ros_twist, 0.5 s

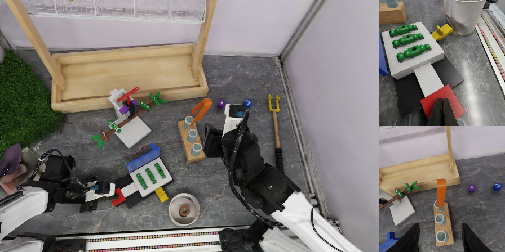R 291 -171 244, 86 14 -49, 5 -98 -19, 55. L 154 129 36, -2 -85 -52, -100 2 0, 0. Camera 5 -6 865, 42 -13 -90, -6 -99 11

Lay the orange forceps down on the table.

right_twist: {linear: {x: 0.044, y: 0.004, z: -0.010}, angular: {x: 0.02, y: -0.04, z: -0.01}}
right_gripper: {position: 0.055}
left_twist: {linear: {x: 0.000, y: 0.001, z: 0.000}, angular: {x: 0.00, y: 0.00, z: 0.00}}
left_gripper: {position: 0.000}
